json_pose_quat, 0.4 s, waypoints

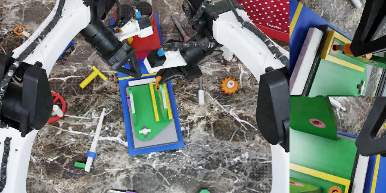R 344 -41 89, -28 64 -72, 91 41 0, 14. L 357 30 99, -40 -61 -69, -60 -40 70, 33. Camera 1 -2 853, 36 1 -93, 0 -100 -1
{"right": {"position": [0.344, -0.041, 0.089], "rotation": [0.315, -0.503, -0.778, -0.205], "gripper": 0.014}, "left": {"position": [0.357, 0.030, 0.099], "rotation": [0.390, 0.834, -0.385, -0.058], "gripper": 0.033}}

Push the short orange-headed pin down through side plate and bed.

{"right": {"position": [0.342, -0.041, 0.075], "rotation": [0.317, -0.504, -0.777, -0.204], "gripper": 0.000}, "left": {"gripper": 0.034}}
